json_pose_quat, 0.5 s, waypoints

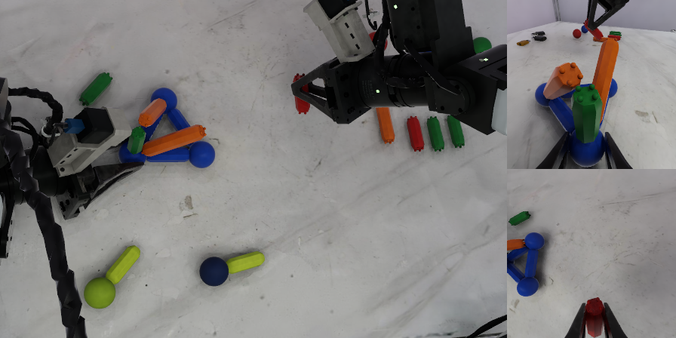R 359 -94 79, 35 49 -79, 54 -80 -26, 17. L 291 120 24, 30 -92 -24, -95 -31 1, 33. Camera 3 201 728, 34 -30 -89, -11 -95 27
{"right": {"position": [0.359, -0.094, 0.079], "rotation": [0.206, -0.917, -0.237, -0.246], "gripper": 0.017}, "left": {"position": [0.291, 0.120, 0.024], "rotation": [0.366, 0.639, -0.458, 0.498], "gripper": 0.033}}

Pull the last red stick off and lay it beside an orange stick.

{"right": {"position": [0.343, -0.163, 0.068], "rotation": [0.099, -0.986, -0.114, -0.070], "gripper": 0.000}, "left": {"position": [0.302, 0.126, 0.024], "rotation": [0.346, 0.651, -0.448, 0.506], "gripper": 0.000}}
